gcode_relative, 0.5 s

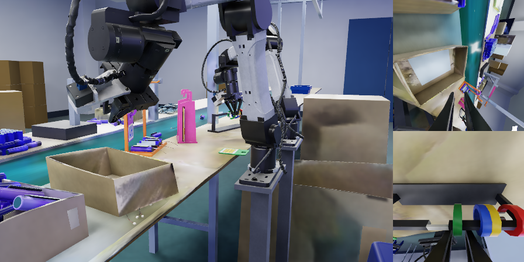R 267 -425 74, -17 5 -98, -27 -96 0, 22. L 230 513 179, 68 -22 -70, 69 -12 71, 19. Camera -165 1025 258, 39 -90 -18, -92 -39 0

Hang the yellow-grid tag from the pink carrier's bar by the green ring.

T1 G91 G1 X-0.3 Y-1.9 Z-0.1 A-0.4 B0.1 C0.0 S0.0
T2 G91 G1 X0.0 Y0.0 Z0.0 A0.0 B0.0 C0.0 S19.9
